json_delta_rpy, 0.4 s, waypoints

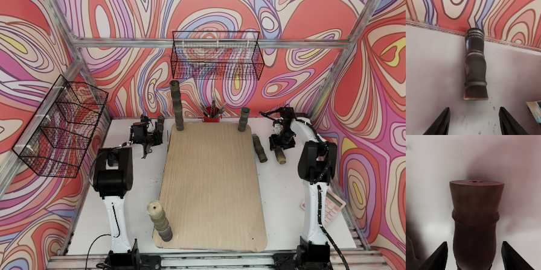R 504 -335 24, 10 1 -99, 7 -100 0, 64. L 572 286 52, 79 -15 -60, 2 -96 26, 55. Camera -112 61 894, 63 -2 -78, -2 -100 1

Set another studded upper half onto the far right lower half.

{"right": {"position": {"x": -1.5, "y": 0.1, "z": -4.4}, "rotation": {"roll": -0.4, "pitch": -0.1, "yaw": -1.0}, "grip": 0.49}, "left": {"position": {"x": 0.2, "y": 0.1, "z": 0.2}, "rotation": {"roll": 0.0, "pitch": -0.1, "yaw": 0.0}, "grip": 0.62}}
